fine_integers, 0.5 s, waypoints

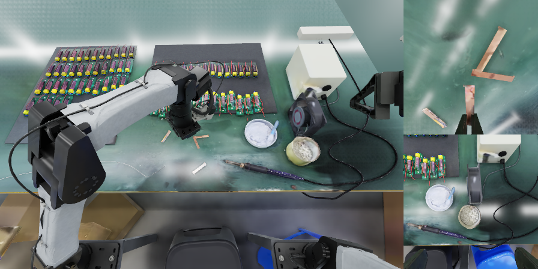R 279 -352 304, 46 0 -89, -1 -100 0, 92. L 346 41 45, -6 4 -100, -83 -56 3, 6. Camera 85 -27 573, 44 2 -90, 0 -100 -2
27931,-35168,30445,-30493,85,-7519,9220,34620,4110,4513,-27630,14756,1065,633

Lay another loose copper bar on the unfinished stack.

27930,-35160,30468,-30484,86,-7532,9220,34724,11990,5069,-30521,7634,137,0
